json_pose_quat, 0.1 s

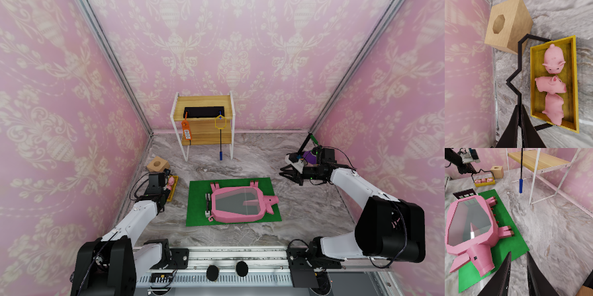R 328 -225 154, 36 76 -53, 90 -43 0, 25. L 271 394 71, 50 44 -74, -8 -83 -55, 6. Camera -51 64 797, 63 0 -77, 0 -100 0
{"right": {"position": [0.328, -0.225, 0.154], "rotation": [0.257, -0.740, -0.469, -0.409], "gripper": 0.025}, "left": {"position": [0.271, 0.394, 0.071], "rotation": [0.268, -0.926, 0.114, -0.239], "gripper": 0.006}}

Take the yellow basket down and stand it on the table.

{"right": {"position": [0.325, -0.225, 0.153], "rotation": [0.265, -0.743, -0.466, -0.402]}, "left": {"position": [0.274, 0.387, 0.059], "rotation": [0.127, -0.954, 0.128, -0.238], "gripper": 0.000}}
